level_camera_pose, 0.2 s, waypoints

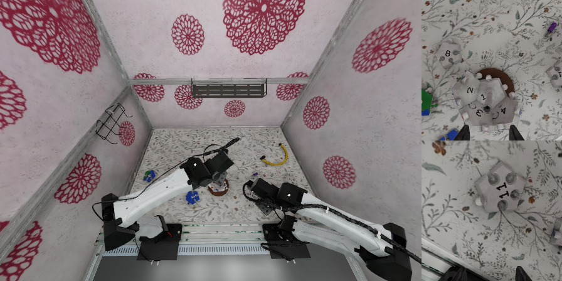R 255 691 174, 1 98 22, 73 -16 67, 43. L 34 569 273, 26 85 46, 87 0 -50, 35. Camera 799, 0 77 64, 100 0 0
R564673294501598522573484567043 L508642318526585546587500450035

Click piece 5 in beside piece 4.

R564673293502598521573484566042 L508643318526585546587500450036
